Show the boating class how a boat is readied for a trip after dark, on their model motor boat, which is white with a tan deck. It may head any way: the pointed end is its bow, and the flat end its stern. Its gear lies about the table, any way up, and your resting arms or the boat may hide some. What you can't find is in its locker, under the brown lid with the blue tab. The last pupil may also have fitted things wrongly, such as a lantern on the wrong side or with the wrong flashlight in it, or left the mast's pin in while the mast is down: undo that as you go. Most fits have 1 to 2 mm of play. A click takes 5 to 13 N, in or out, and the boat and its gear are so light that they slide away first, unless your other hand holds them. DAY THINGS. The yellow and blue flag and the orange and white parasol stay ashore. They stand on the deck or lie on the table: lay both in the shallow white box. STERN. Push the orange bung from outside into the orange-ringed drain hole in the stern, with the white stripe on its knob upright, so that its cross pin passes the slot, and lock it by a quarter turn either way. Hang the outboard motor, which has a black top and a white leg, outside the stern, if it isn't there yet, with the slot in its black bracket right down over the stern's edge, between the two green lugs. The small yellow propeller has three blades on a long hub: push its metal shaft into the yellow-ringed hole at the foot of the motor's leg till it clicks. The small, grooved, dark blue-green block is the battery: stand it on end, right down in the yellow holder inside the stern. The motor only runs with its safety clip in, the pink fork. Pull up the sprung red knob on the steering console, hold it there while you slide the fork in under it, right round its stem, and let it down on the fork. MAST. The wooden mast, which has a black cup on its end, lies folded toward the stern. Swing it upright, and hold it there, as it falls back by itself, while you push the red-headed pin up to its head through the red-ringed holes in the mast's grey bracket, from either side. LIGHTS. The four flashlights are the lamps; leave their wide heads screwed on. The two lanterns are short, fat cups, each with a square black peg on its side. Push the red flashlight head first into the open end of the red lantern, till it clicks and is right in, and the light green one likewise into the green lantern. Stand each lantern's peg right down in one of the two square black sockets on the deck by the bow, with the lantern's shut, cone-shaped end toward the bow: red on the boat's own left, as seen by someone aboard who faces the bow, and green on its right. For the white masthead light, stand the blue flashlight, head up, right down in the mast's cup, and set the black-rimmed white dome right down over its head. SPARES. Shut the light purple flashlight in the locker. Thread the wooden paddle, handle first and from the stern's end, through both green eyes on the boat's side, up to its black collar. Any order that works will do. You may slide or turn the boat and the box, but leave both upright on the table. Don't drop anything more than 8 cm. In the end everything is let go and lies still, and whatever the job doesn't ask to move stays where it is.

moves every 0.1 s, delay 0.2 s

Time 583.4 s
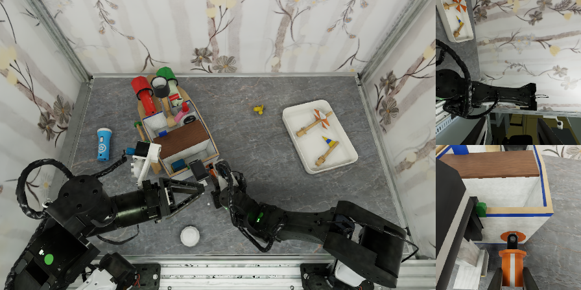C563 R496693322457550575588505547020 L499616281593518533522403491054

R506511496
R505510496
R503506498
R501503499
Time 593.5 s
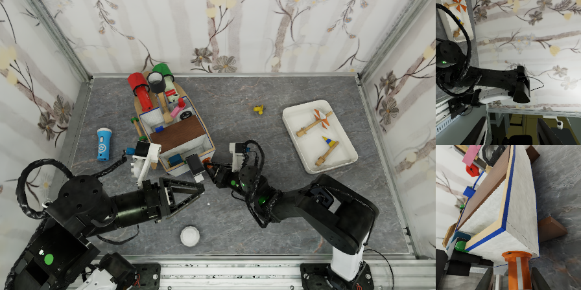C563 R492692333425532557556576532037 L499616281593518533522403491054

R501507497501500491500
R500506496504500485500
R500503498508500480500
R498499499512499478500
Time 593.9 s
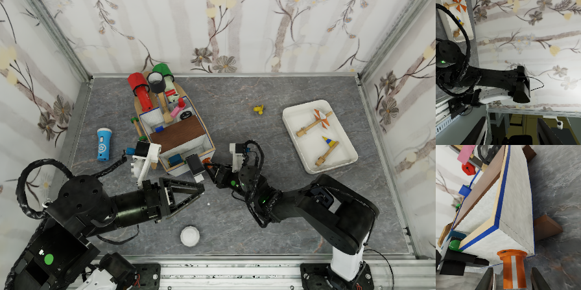C563 R493694333427535558560574531037 L499616281593518533522403491054

R497498501513499477500
R498499501513499476500
R499500501513500475500
R500498501514500475500
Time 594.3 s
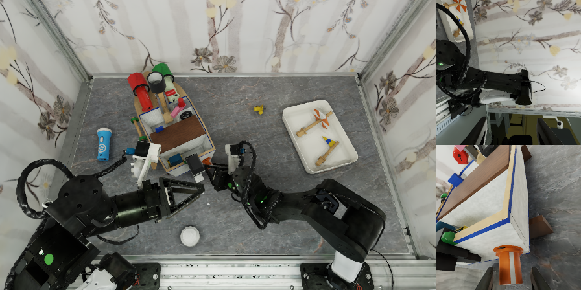C563 R493695332434543561573558537037 L499616281593518533522403491054

R500498502514500475500
R501497502514500475500
R501496503514500475500
R501496503514500475500
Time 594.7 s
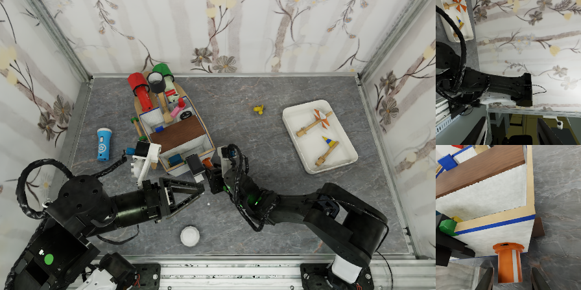C563 R492696332445550567583535543037 L499616281593518533522403491054

R500495502510500482500
R500495502507500489500
R500496502504500494500
R498496501502500496500
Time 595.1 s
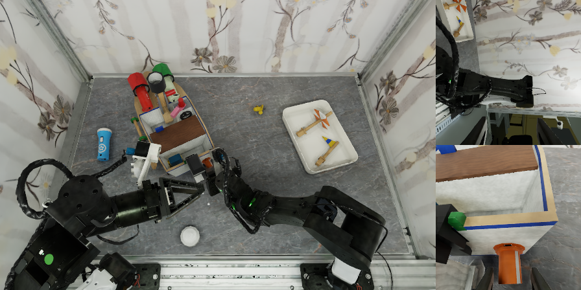C563 R492697332455553572588513546037 L499616281593518533522403491054

R497496501
R496495500
R495495500
R497496499
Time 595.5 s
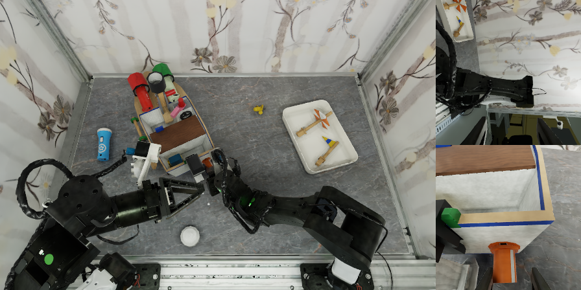C563 R493697332458553573589508545037 L499616281593518533522403491054

R498497500
R499498500
R499498501
R499498500
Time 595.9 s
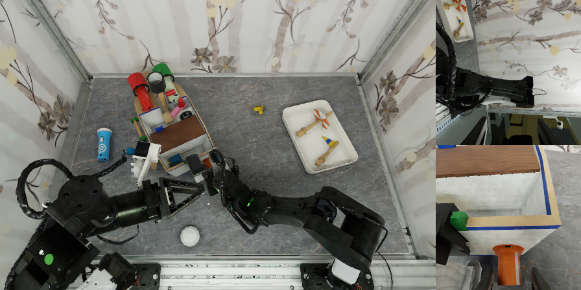C563 R492696332458553573589507546037 L499616281593518533522403491054

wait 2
R500499500500500501463
R500499500500500501463
R500500500500500501479
R500500500500499501479
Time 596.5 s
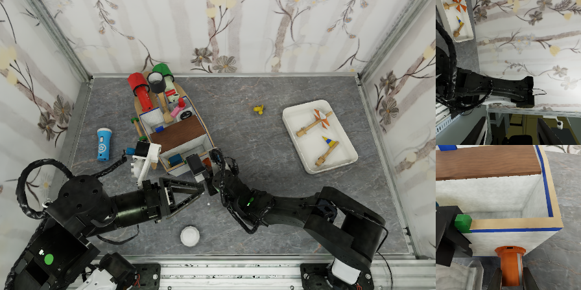C563 R492696332458553573589507546021 L499616281593518533522403491054

R500500500500499501479
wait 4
R500500500497500507490
R500499501494500513490
R499499500491500518490
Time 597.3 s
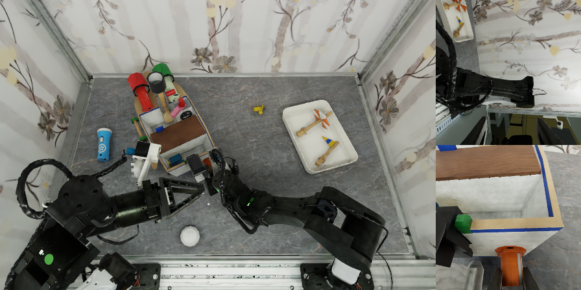C563 R492696332458553573589507546021 L499616281593518533522403491054

R499499499489500521490
R498499499488500523490
R498499499487500524490
R498499499487500524490
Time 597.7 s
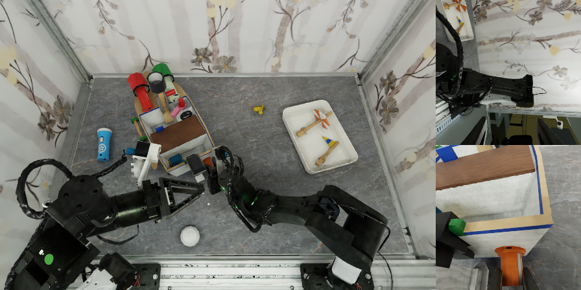C563 R492695332450551570586524545021 L499616281593518533522403491054

R498499499487500524490
R497499499487500524490
R496499499487500524490
R495499500488500525490
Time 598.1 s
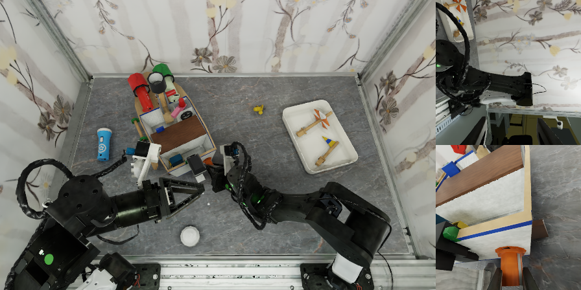C563 R493694332438547563577549540021 L499616281593518533522403491054

R495499501488500525490
R496499501492500519490
R496499502495500513490
R497500502498500508490
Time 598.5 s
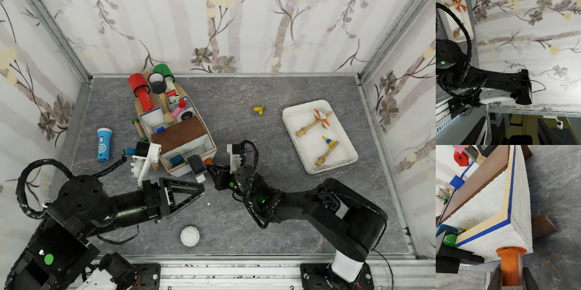C563 R493694332430541559567566533021 L499616281593518533522403491054

R497500502499500505490
R497500502500500504490
R497500502500500503490
R497499502
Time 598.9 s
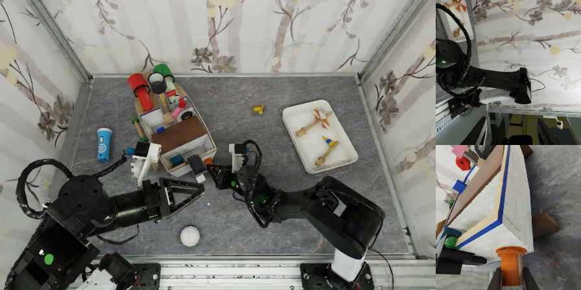C563 R494694332428539557563572531021 L499616281593518533522403491054

R498500502
R499499502
R499499502
R500499502
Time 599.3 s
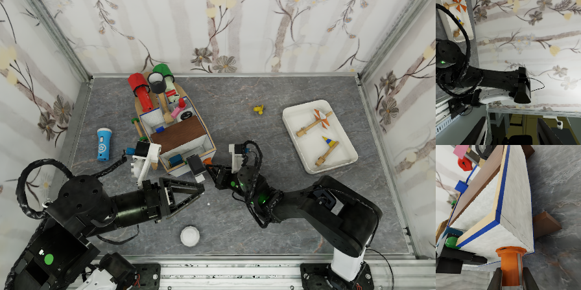C563 R493694332427537557561573531021 L499616281593518533522403491054

R500499502
R500500502
R500499502
hold
R500499502
R500500502
R500500501
R500500500
R500500499499500500516
R500500499499500500516
R500500499499500500514
R503506496
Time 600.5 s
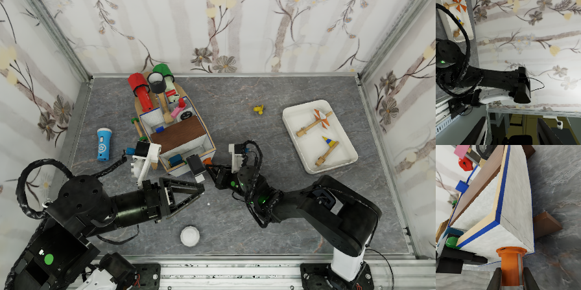C563 R493693333426536557560574532028 L499616281593518533522403491054

R504510495497500497500
R504510495497500497500
R504510495497500497500
R504510495497500497500
R504509495497500498500
R503507496
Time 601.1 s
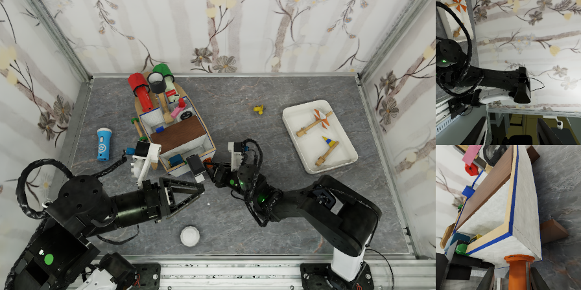C563 R492692333426534558559574532035 L499616281593518533522403491054

R501503498
hold
hold
hold
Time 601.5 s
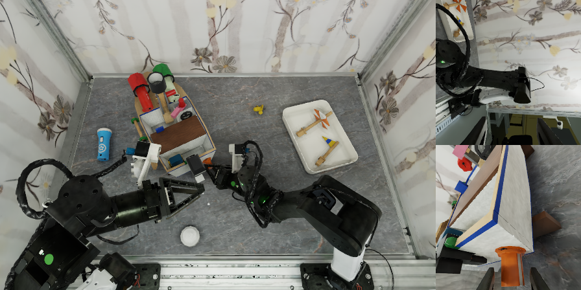C563 R493694332426537557560574530035 L499616281593518533522403491054

hold
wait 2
R505496496 L506505513503501503473
R511494491 L513510525507502506473
R515491487 L519514536510503508485
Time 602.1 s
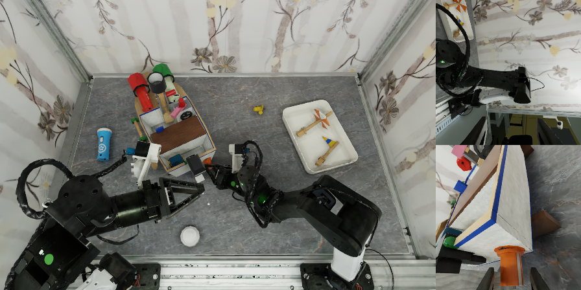C563 R493694332427537557561574530035 L499616281593518533522403491048

R510489491 L515509529509503506500
R510488491 L513503527513504505500
R513490489 L513499527516505504500
R518490485 L516498532519506504500
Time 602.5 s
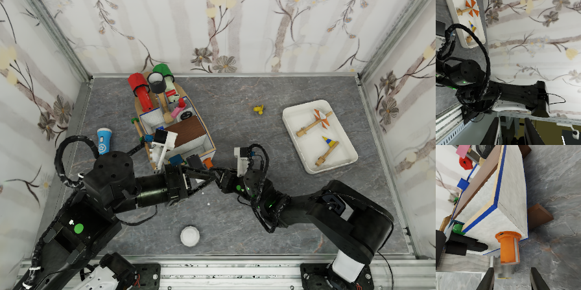C563 R497693329427537557561574530035 L505625291591528532532406490028

R513491489 L512497525516505503500
R514490488 L513501527515505504500
R518492486 L512501528516506505500
R524492481 L515501534518506506500
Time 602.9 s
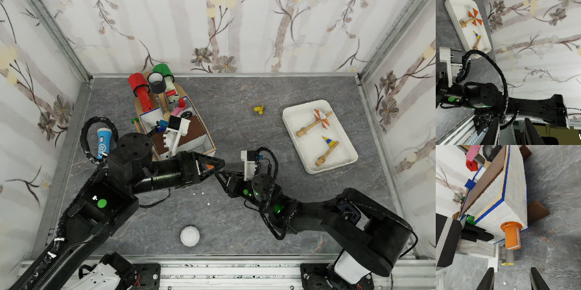C563 R502690325426536557560574530035 L509630300590530532538410480028

R518492487 L512500527515505504500
R510496494 L512503526515505505500
R504502500 L512503529517505506500
R503506500 L515506537518505507500
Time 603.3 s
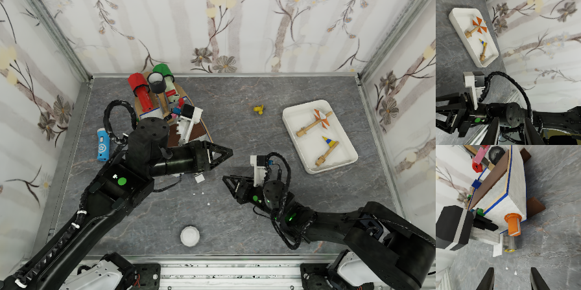C563 R508686319426535557559574531035 L513635308589534532543415470028

R502505500 L510505530515504505500
R502504500 L509508531515503506500
R502504500 L509507533517503507500
R501503500 L513509541519504508500
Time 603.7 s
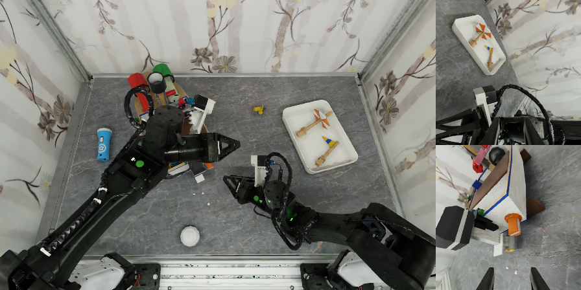C563 R508686319426536557560574531035 L518641316588537531547422459028

R501502500 L509508532515503507500
L508511532515503507500
L508511534517503508500
L510514541518503509500
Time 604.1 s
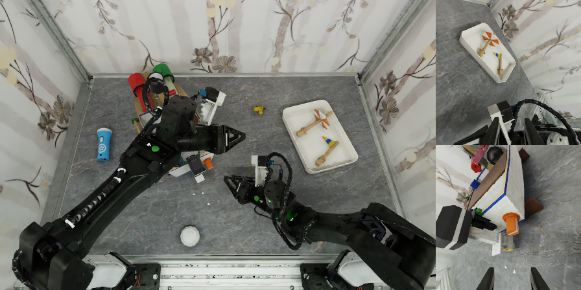C563 R508686319426536557560574530035 L522648325586540532551431449028

L507511532514502507500
L505514532514503508500
L506513534516503508500
L508516540518504509500
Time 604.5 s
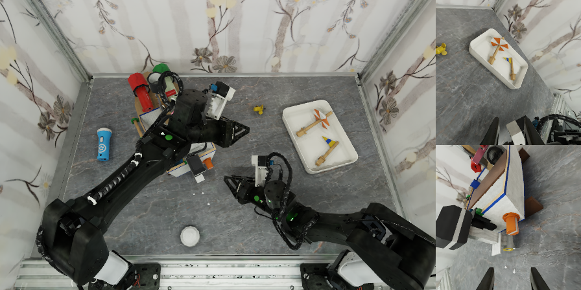C563 R508686319426536557560574530035 L525655334584543534555442440028

L508524541518504511500
L507527541518504512500
L506524539518504511500
L505523539519504511500
